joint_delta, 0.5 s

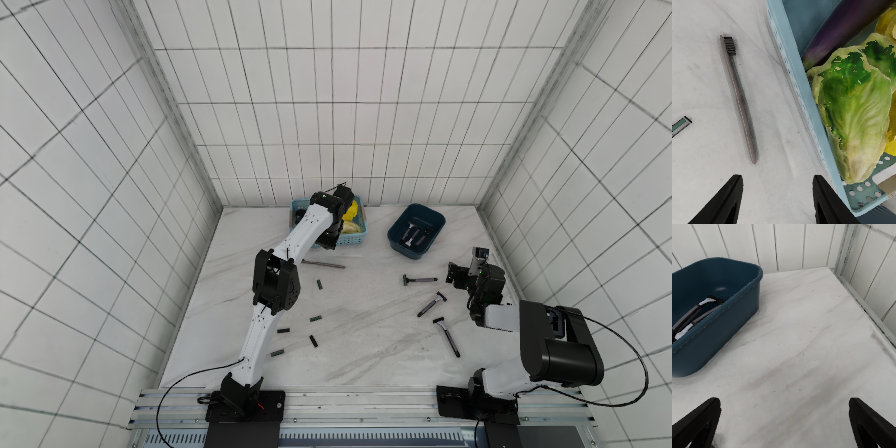R joints -4 88 23 40 -2 1, 383 -369 83, 89 -13 -43, -16 -99 -4, 92. L joints -28 138 137 -77 -12 -99, 466 91 127, 27 8 -96, 92 -33 23, 47. Camera -118 61 892, 65 0 -76, 0 -100 -1

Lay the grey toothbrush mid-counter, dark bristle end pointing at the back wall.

L476554528444471405499
